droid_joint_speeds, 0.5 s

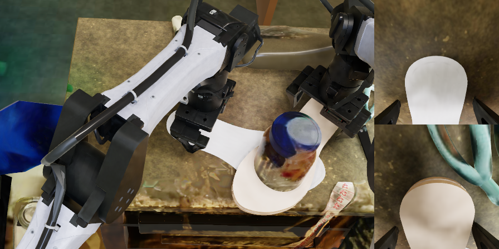R joints -6 131 102 -60 1 34, 441 -279 18, 3 0 -100, -65 -76 -1, 92. L joints -35 155 146 -81 1 -102, 418 -64 16, 0 0 -100, 92 -39 0, 92. Camera -1 4 723, 51 -5 -86, 0 -100 6

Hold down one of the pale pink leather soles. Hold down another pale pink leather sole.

[0.00, 0.00, 0.01, 0.00, 0.00, 0.00, 0.00, 0.00, 0.01, 0.01, -0.01, 0.00, 0.00, 0.00]
